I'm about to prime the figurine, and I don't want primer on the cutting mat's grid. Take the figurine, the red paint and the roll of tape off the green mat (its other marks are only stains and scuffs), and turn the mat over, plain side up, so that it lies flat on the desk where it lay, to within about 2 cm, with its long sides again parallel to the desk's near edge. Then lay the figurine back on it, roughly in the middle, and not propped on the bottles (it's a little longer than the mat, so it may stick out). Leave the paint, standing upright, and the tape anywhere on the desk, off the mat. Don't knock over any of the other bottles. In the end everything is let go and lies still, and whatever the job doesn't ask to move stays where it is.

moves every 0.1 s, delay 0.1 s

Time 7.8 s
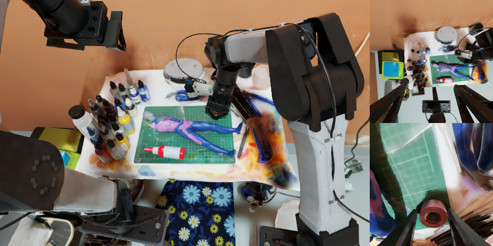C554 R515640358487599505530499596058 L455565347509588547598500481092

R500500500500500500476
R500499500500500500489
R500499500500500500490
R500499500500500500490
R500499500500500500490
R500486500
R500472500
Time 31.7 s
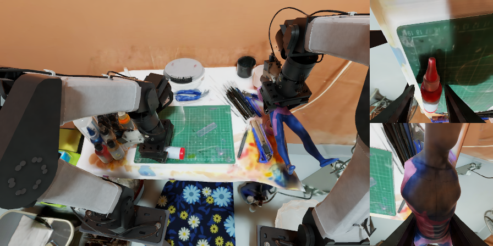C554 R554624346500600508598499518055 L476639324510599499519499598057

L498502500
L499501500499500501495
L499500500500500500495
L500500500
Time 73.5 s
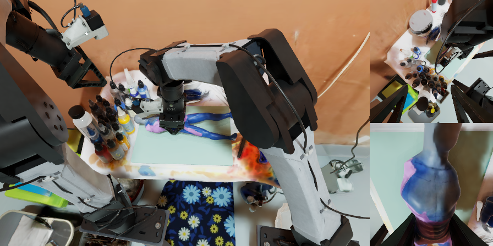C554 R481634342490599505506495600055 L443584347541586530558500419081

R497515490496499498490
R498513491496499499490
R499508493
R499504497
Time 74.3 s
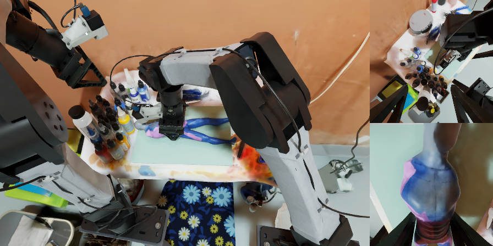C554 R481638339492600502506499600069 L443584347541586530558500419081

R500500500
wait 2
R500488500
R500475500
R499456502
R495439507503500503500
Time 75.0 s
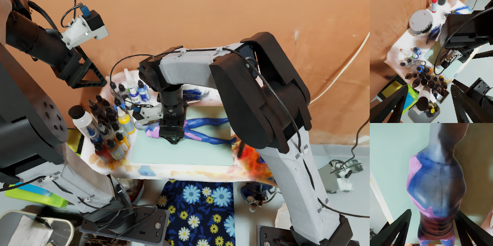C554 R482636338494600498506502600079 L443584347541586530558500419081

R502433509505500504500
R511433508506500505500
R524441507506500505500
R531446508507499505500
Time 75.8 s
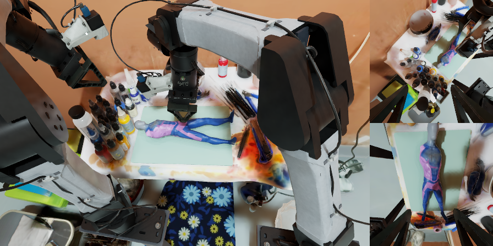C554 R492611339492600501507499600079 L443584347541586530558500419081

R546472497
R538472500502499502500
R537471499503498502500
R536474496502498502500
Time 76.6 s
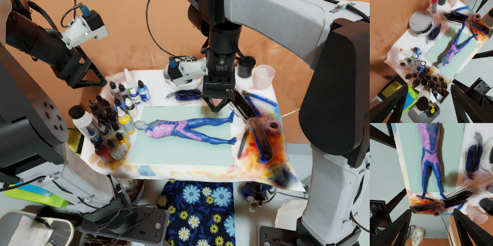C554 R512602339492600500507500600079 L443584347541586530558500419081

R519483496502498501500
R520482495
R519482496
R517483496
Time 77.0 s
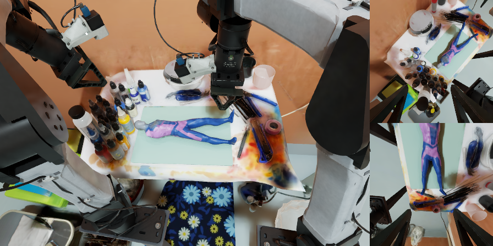C554 R516600338492600500506501600079 L443584347541586530558500419081

R516484497
R516483497503499501500
R516483497503499501500
R514484496503499501500
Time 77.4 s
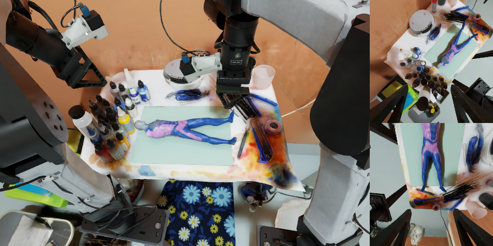C554 R519599338492600500506501600079 L443584347541586530558500419081

R511485496503499501500
R509486496
R509487496
R509488496
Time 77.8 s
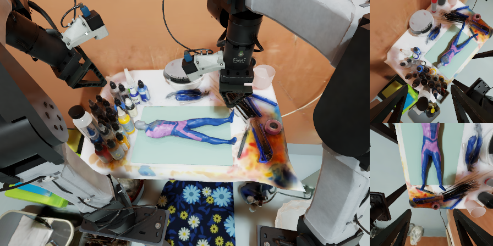C554 R520598338492600500505500600079 L443584347541586530558500419081

R506489498
R504494498
R502499499
hold
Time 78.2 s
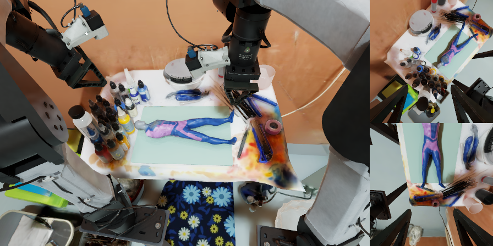C554 R522595338491600503505498600079 L443584347541586530558500419081

hold
hold
hold
hold
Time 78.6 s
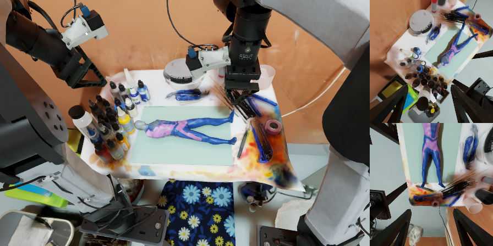C554 R522595338491600503505498600079 L443584347541586530558500419081

hold
hold
hold
hold
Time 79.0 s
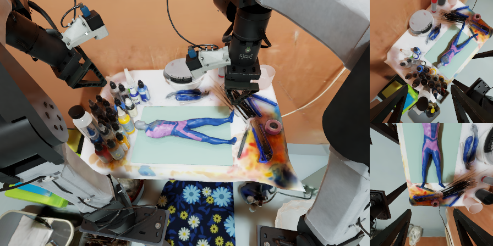C554 R522595338491600503505498600079 L443584347541586530558500419081

hold
hold
hold
hold
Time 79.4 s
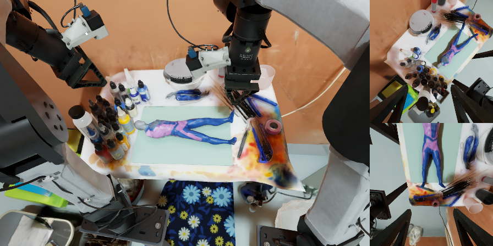C554 R522595337491600502505498600079 L443584347541586530558500419081

done
